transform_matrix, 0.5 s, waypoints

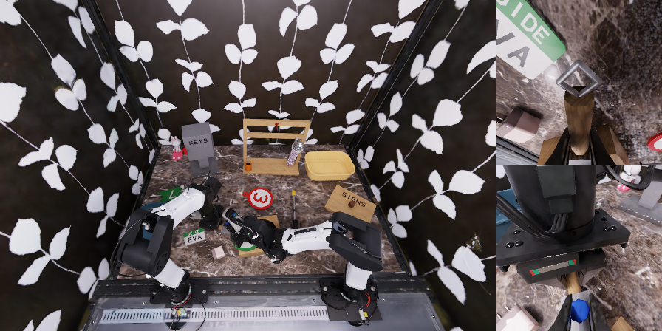R 212 140 98, 50 75 -44, 83 -56 0, 16. L 229 186 52, -6 -20 -98, 94 -34 1, 20. Camera -131 74 873, 64 -2 -77, -1 -100 1
right matrix: 0.246 0.831 0.499 0.212 0.364 -0.556 0.747 0.140 0.899 -0.002 -0.439 0.098; gripper: 0.016
left matrix: 0.331 0.942 -0.064 0.229 0.921 -0.337 -0.195 0.186 -0.205 0.006 -0.979 0.052; gripper: 0.020

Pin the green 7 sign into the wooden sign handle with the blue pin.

right matrix: 0.258 0.828 0.498 0.211 0.379 -0.561 0.736 0.137 0.889 -0.001 -0.459 0.092; gripper: 0.002
left matrix: 0.334 0.941 -0.064 0.228 0.919 -0.340 -0.199 0.185 -0.209 0.008 -0.978 0.052; gripper: 0.006
